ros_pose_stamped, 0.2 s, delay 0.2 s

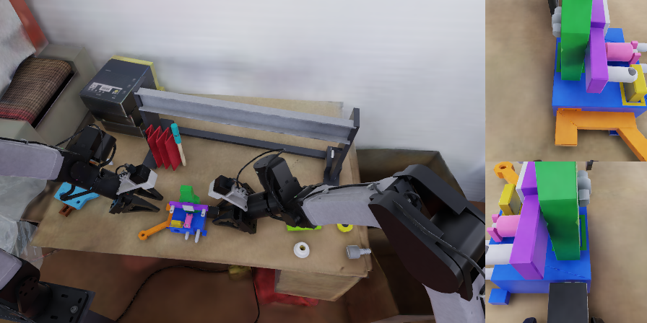R 251 70 14, -11 85 -52, 99 8 -8, 34. L 248 224 31, 4 -81 -59, -100 -7 2, 28. Camera -49 -39 673, 57 10 -81, 17 -99 0
right_pose: {position: {x: 0.2509, y: 0.0696, z: 0.0139}, orientation: {x: -0.606, y: -0.625, z: -0.307, w: 0.384}}
right_gripper: {position: 0.0336}
left_pose: {position: {x: 0.2483, y: 0.2236, z: 0.0309}, orientation: {x: 0.653, y: -0.605, z: 0.326, w: 0.317}}
left_gripper: {position: 0.0283}

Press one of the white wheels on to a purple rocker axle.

right_pose: {position: {x: 0.2497, y: 0.0333, z: 0.0539}, orientation: {x: -0.607, y: -0.624, z: -0.312, w: 0.382}}
right_gripper: {position: 0.0343}
left_pose: {position: {x: 0.2505, y: 0.2521, z: 0.0805}, orientation: {x: 0.804, y: -0.412, z: 0.282, w: 0.323}}
left_gripper: {position: 0.0540}
